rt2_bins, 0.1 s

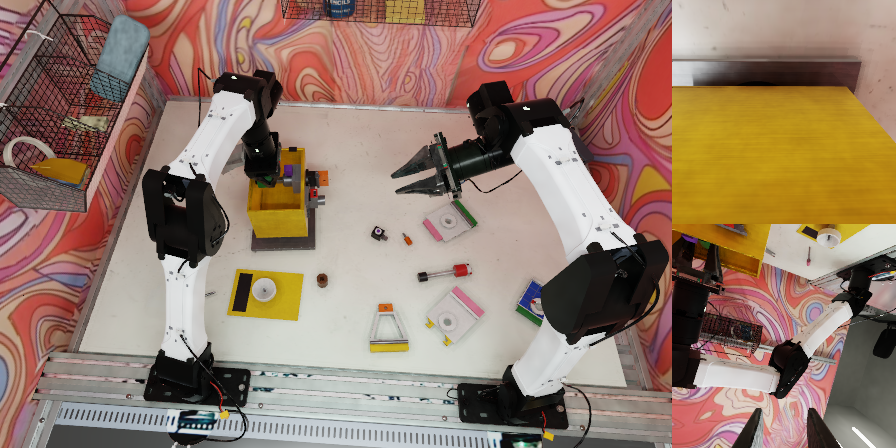R 307 -58 289, -18 91 -38, -93 -29 -24, 27. L 424 204 118, -2 -7 -100, 100 9 -2, 36. Camera -87 24 853, 48 3 -88, 6 -100 0

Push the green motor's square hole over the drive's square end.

0 128 128 128 128 128 128 181 128 128 126 128 128 128 255
